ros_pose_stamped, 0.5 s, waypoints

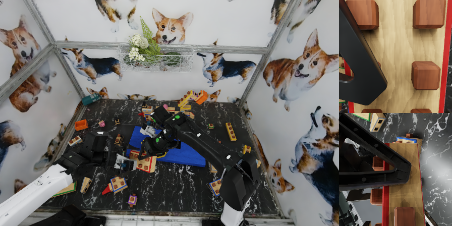R 220 45 210, -31 65 -69, 39 -58 -72, 44. L 223 89 180, 26 -77 -59, -84 12 -53, 85. Camera -49 -51 803, 65 0 -76, 2 -100 2
right_pose: {position: {x: 0.2204, y: 0.0449, z: 0.2100}, orientation: {x: -0.886, y: -0.251, z: 0.066, w: 0.385}}
right_gripper: {position: 0.0439}
left_pose: {position: {x: 0.2226, y: 0.0889, z: 0.1802}, orientation: {x: 0.496, y: -0.740, z: 0.438, w: 0.119}}
left_gripper: {position: 0.0847}

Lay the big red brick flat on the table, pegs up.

right_gripper: {position: 0.0000}
left_pose: {position: {x: 0.2239, y: 0.0888, z: 0.1803}, orientation: {x: 0.497, y: -0.739, z: 0.439, w: 0.116}}
left_gripper: {position: 0.0451}
